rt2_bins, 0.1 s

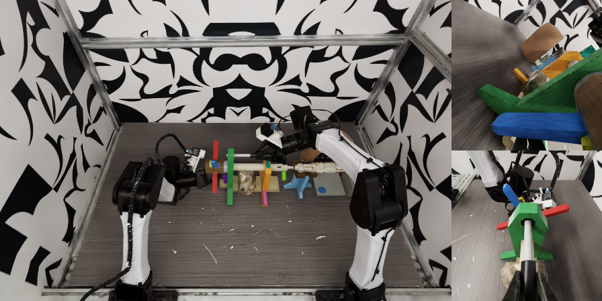R 406 -44 205, 1 88 -48, 100 0 1, 15. L 420 92 64, 27 -95 -14, -63 -28 72, 0. Camera -126 59 882, 63 0 -78, 0 -100 0

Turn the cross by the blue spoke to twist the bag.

0 128 128 128 128 127 128 255 137 128 135 129 128 124 255
